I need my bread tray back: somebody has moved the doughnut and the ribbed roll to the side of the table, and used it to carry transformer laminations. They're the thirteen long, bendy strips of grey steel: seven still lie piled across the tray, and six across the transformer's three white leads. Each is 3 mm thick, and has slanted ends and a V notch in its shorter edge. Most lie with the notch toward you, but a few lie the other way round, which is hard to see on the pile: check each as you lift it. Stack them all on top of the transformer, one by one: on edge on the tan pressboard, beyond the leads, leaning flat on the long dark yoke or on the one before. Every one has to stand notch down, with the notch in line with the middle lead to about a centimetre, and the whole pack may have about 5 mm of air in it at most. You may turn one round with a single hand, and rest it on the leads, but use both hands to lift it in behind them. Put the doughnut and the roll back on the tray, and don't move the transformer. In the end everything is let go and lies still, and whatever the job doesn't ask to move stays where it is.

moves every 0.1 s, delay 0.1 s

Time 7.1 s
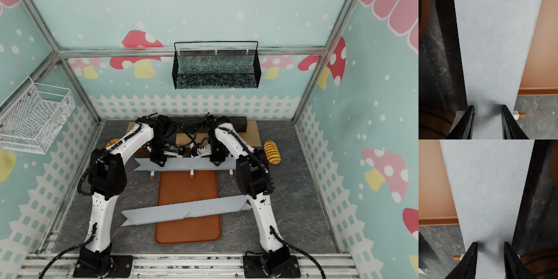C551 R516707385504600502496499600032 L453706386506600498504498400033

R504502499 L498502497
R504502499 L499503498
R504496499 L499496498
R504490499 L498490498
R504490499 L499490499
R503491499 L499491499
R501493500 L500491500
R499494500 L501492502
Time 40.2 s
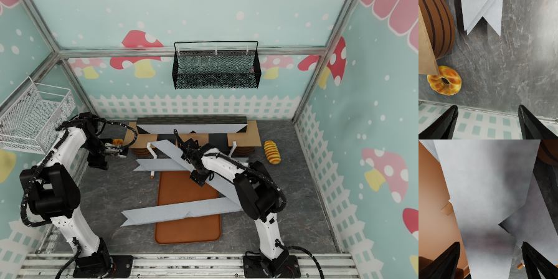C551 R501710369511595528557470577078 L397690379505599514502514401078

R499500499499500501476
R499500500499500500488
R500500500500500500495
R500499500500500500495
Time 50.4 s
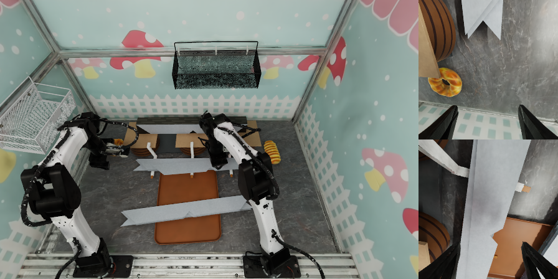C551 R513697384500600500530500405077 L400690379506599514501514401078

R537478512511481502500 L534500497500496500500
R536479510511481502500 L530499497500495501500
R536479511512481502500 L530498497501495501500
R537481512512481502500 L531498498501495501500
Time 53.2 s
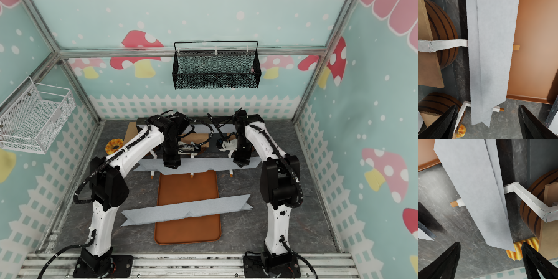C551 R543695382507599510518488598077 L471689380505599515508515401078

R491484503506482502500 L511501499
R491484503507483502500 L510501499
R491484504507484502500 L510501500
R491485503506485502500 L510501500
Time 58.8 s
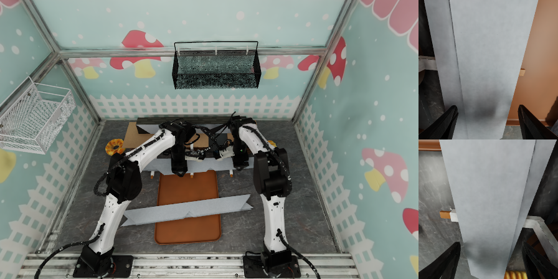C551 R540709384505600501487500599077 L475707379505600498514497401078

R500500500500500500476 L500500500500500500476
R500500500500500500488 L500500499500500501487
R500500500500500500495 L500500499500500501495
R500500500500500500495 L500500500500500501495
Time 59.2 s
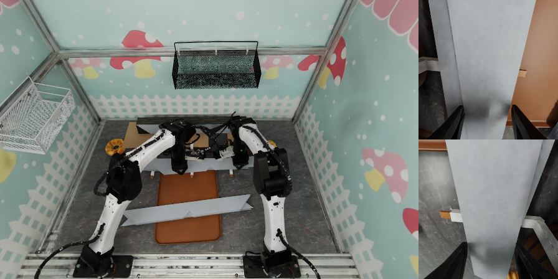C551 R540709384505600501487500599059 L476707380506600499514498401059

R500500500500500500495 L499500500500500501495
R500500500500500500505 L499500500500500501505
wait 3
R500499500500500500516
R500499500500500500516
R500499500500500500511
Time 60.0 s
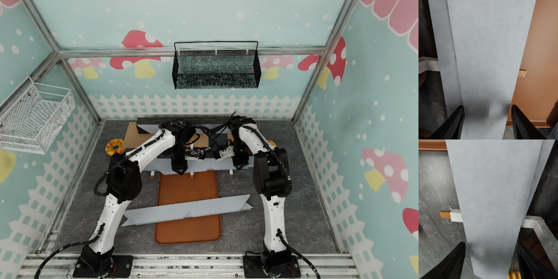C551 R540709384505600501487500599069 L476707380505600499514498401059

hold
hold
hold
hold
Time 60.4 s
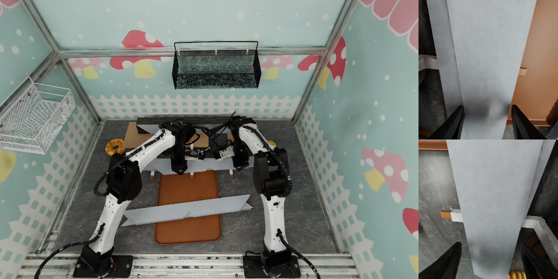C551 R540709384505600500487500599075 L475707380504600499514498401059

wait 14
R500498501
R500498501
hold
hold
hold
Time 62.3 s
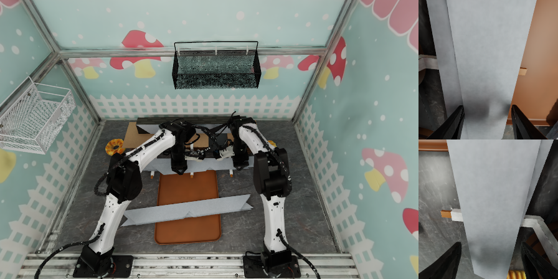C551 R540708384505600500487500599075 L475707380504600498514498401059

hold
R500500500500500500479
R500500500500500500479
R500500500500500500489
R499500500500500500495
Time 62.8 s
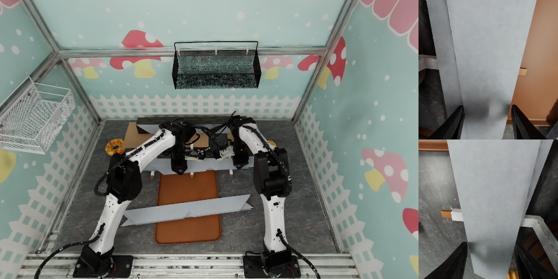C551 R540708384505600500487500599059 L475707380504600498514498401059

R499500500500500500495
R500500501500500500495
R500500500500500500505
R500500500
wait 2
R500494500501500500500 L500493500501500500500
R500487501502500501500 L500486500502500500500
R500474501510500502500 L499473501510500500500
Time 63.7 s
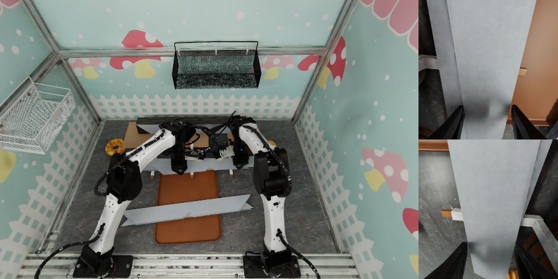C551 R540708384505600501487500599059 L475707380504600499514498401059

R500462501517500503500 L498462502517500501500
R495455502524500503500 L492454503524500502500
R491452507529500503500 L487444508529500502500
R484459513531501503500 L479446513531501502500
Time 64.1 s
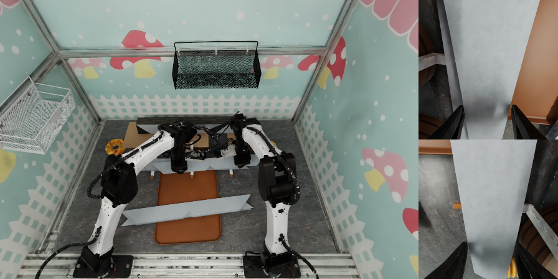C551 R541700382503599512489489599059 L475702379504599510512509401059

R478467516531502503500 L476453516531501503500
R476471518531502503500 L474461518531502504500
R477470519532503502500 L475463521531503504500
R477467521533503502500 L475461523533503503500
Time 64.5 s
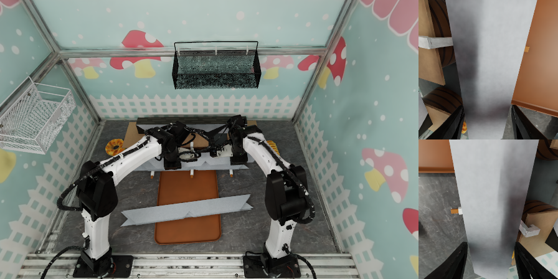C551 R535692382501594535490465593059 L469692379502594533510533406059

R476464522534504503500 L475457524534504503500
R475462524535504503500 L473455525535504503500
R475461525535504503500 L473454526535505503500
R476462526535504502500 L475455528535505503500
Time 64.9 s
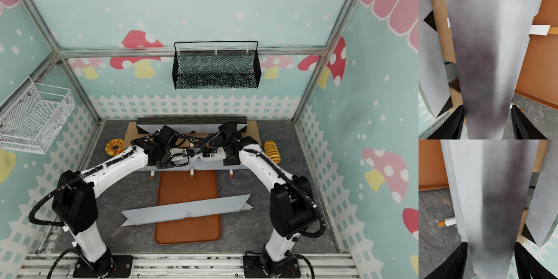C551 R527687384501582557493443582059 L462686382502583555508555417059

R478462526536504502500 L477456529535504504500
R483465527536504502500 L482459529536504504500
R487466527536504502500 L486460529536503504500
R491468530537502502500 L491463531537502504500
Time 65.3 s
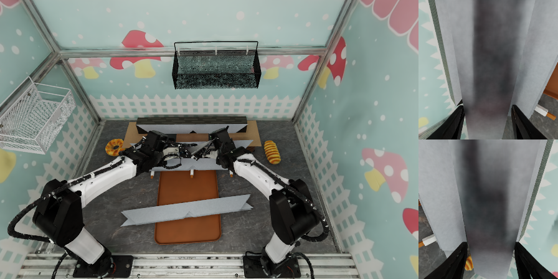C551 R520684390503563577496423563059 L455683389504565576505576435059

R494468533538501502500 L494463534537501504500
R496471543538501503506 L496465541538500501500
R495475551538502505500 L496466551540498498500
R496484554533502506506 L495474553535497496500
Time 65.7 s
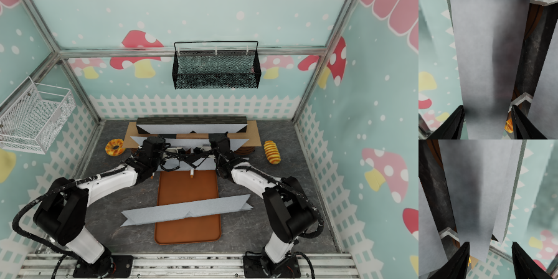C551 R519683398502544590492410544052 L455683396505548588496588452059

R500500500500500500500 L500500500500500500500
R500500500500500500506 L500500500500500500500
R499490497 L498494495
R497489505506500504500 L497493502503499500500
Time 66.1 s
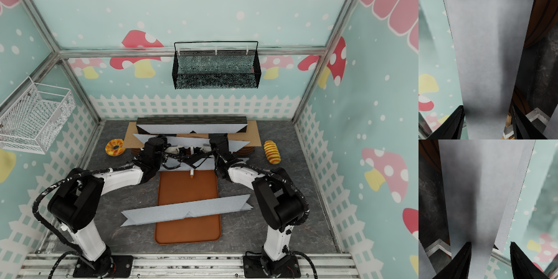C551 R519688403504541591488409541047 L454688402505543590495590457059

R497490505506500504500 L498493502503499500500
R496490505506500504500 L498493502503499500500
R497495501505502508533 L498493502503499500500
R497498497505504511533 L498493502503499500500
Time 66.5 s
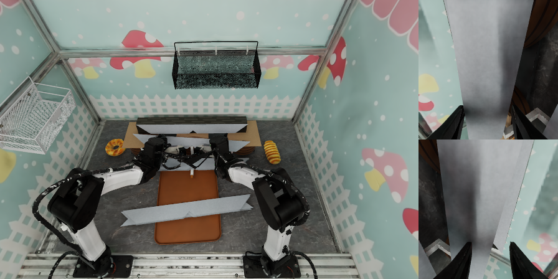C551 R519688403504541591489409541055 L454688402505543590495590457059

R498501494505504512517 L499493501503499500500
R498503494505505512500 L499493501503499500500
R498500497506505512500 L499494501
R498497499507505512500 L498494501
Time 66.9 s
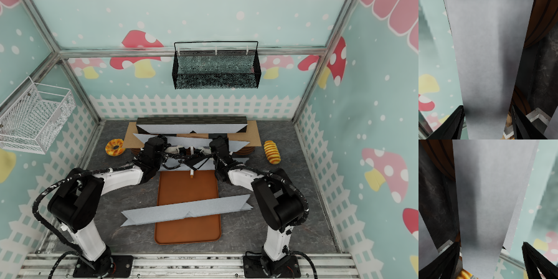C551 R519692401503542591495409542079 L454688402505543590494590457059

R499498500507505512500 L498495501
R499498500506504510500 L498495501
R499498504505503508500 L498495501
R498496507505503506500 L499496501
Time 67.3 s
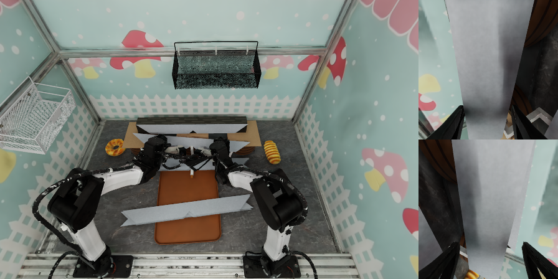C551 R519693400503541591502409541079 L454687403504542591494591458059

R498495507505502505500 L500497500
R498493506506502505500 L500497500
R498488506507502506500 L500498500
R498487506507502506500
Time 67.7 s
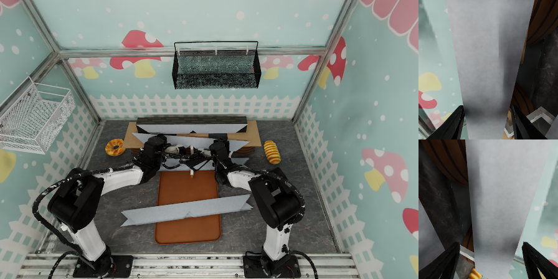C551 R519695400503542591502409542079 L454687403503542591494591459059

R499488506506502505500 L501498500
R499489505506502505500
R499490505505502504500
R499492504504502503500
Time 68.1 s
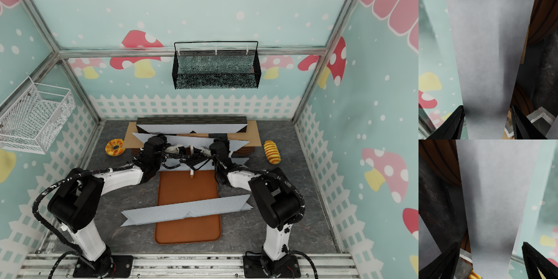C551 R519694401503540592504408539079 L454687403503541591494591459059

R500495502503501502500
R500497501
hold
hold
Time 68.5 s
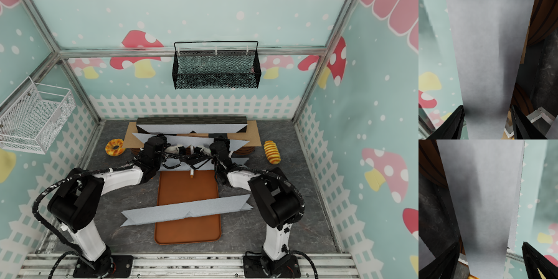C551 R518692402503536593507407536079 L454687403503541591495591459059

R500502499
R500502499
R500502499
R500502499
R500502499
R500502499
R500502499
R500502499
R500502499
R500502499
R500502499
R500502499
R500502499
R500505498
R500507498
R500509497
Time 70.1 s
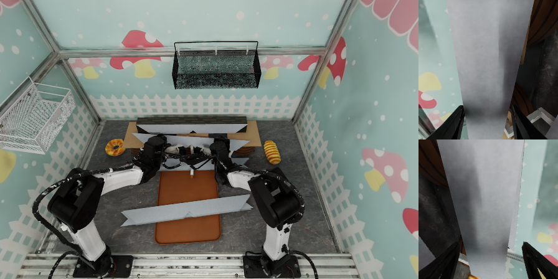C551 R519693401504537593507407537079 L454687403503541591495591459059

R499506501
R499501505
R499497507
R499495506
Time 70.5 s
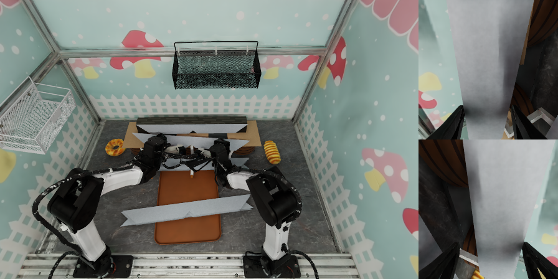C551 R519696401504538592506408538079 L454687403504541591495591459059

R499494505
R499494505
R499494505
R499494505
R499494504
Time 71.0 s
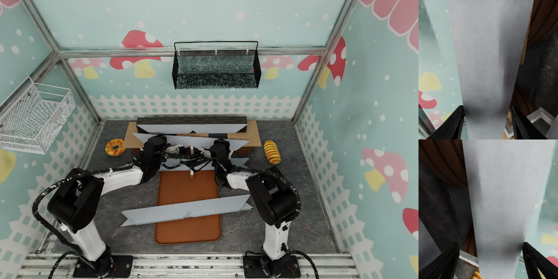C551 R519696401504538592506408538079 L454687403504541591495591459059

R498494504
R497494503
R497494503
R498496502
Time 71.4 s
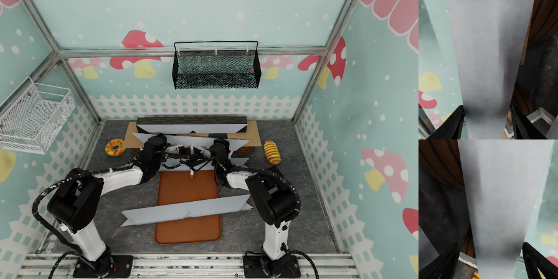C551 R518695402503537593507407537079 L454687403504541591495591459059

R499498501
hold
hold
hold
R500498500500500500475
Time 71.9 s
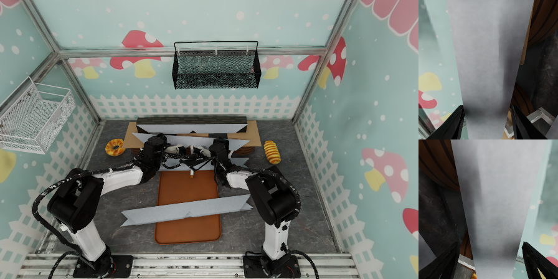C551 R518695402503537593507407536079 L454687403504541591495591459059

R501497501500500500475
R501496501500500500487
R501498500499500500495
R500498500499500500495
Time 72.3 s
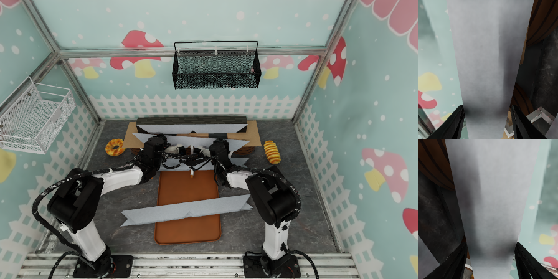C551 R518694402503536593506407536059 L454687403504542591495591459059

R500498500499500500495
R500499499499500500505
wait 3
R501489498503500499500 L500492498504500499500
R501478498506499497500 L500484496508499498500
R502468497509499495500 L499477495511499497500
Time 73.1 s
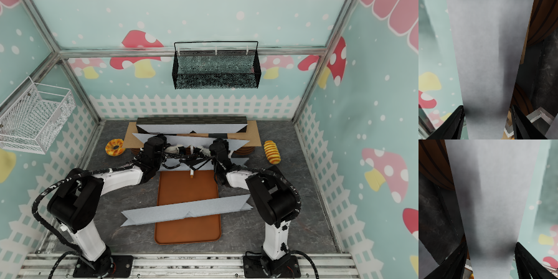C551 R518694403503536593505407536059 L454687402504541591495591459059

R503461497511499494500 L497471495514498497500
R504459496512499494500 L498469495515498497500
R505462495512499494500 L497470495515497498500
R504475509510500495500 L497479510513497500500
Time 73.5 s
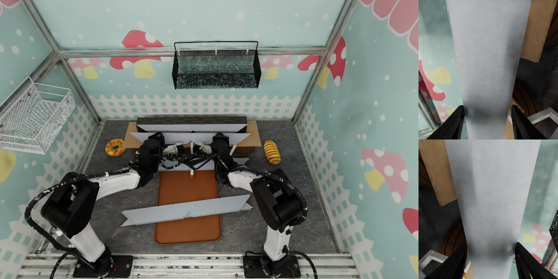C551 R518683403502526596500404526059 L454679401506531595501595469059

R503488522509501497500 L497488525511498501500
R502500534506501498500 L497498538509498502500
R501510540505501499500 L500506546507499503500
R502511527 L500506533505500503500
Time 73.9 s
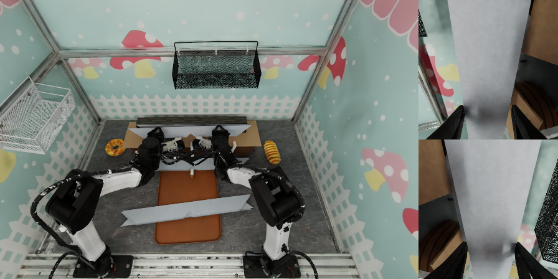C551 R518678411503518598497402518059 L453676407504522598503598478059

R502514521 L501509527504501503500
R501515518 L501510523503501503500
R501517520 L501513526503500503500
R502516513 L500512519502500502500
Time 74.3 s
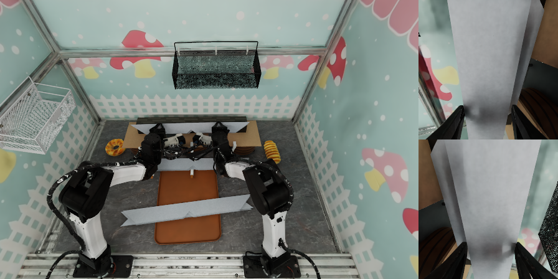C551 R517681418503516599498401516059 L453679415504519598503598480059

R502516508 L500513514
R503515506 L500512512502500502500
R503517506 L500513512502500502500
R503518506 L501514512
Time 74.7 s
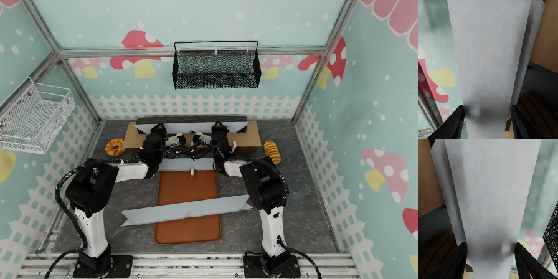C551 R517685421502515599497401516059 L453683418504519598503598481059

R503516505 L500512511502500502500
R502515505 L500511511502500503500
R502515505 L500511510502500503500
R502514504 L500510510
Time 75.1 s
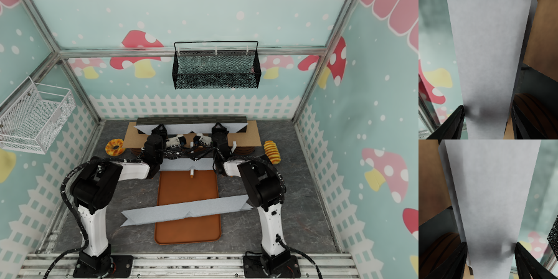C551 R517688422503515599497401516059 L453686419504519598503598481059

R503512503 L500508509
R503509502 L500506508
R503508501 L500504507
R503508501 L500504507
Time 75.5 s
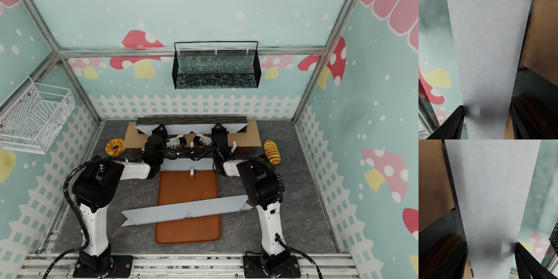C551 R517689423503515599498401515059 L453687419504519598503598481059

R503508501 L500505507
R502508501 L500505507
R502508500 L500505505
R501506500 L499502503
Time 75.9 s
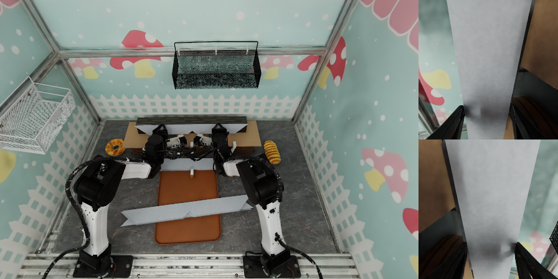C551 R518690423503515599498401515059 L453688420504518598503598482059

R501504499
R501503499
R501504499
R501504499
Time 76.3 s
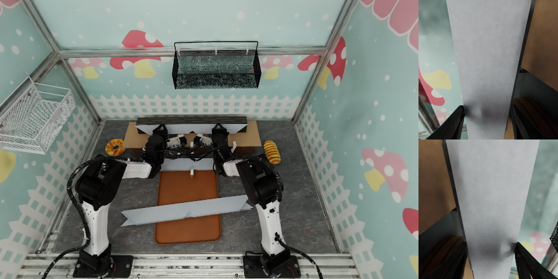C551 R518690423503514599498401514059 L453688421504517598502598483059

R501504499
R501504499
R501504499
R501504499 L500502500
R501504499 L500502500
R501504499
R501504499
R501504499
R501503499
R501503499
R500503499
R500503499
R500503499
R500505501 L500503501
R500507502 L499506503
R500509504 L499508505
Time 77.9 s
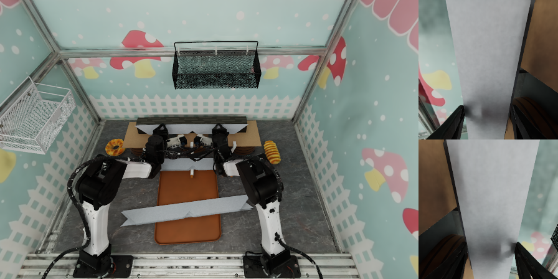C551 R518690423503515599498401515059 L454688421504517598501598483059

R500510505 L499509505
R499506505 L499505503
R499500504 L499500502
R499500504
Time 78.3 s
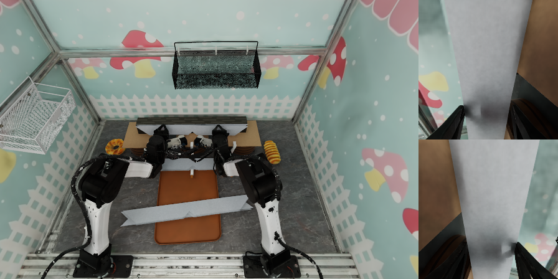C551 R518693424502517599498401517059 L454691423504518598501598482059

R499500504
R499499504
R499499504
R499500503
R499500502
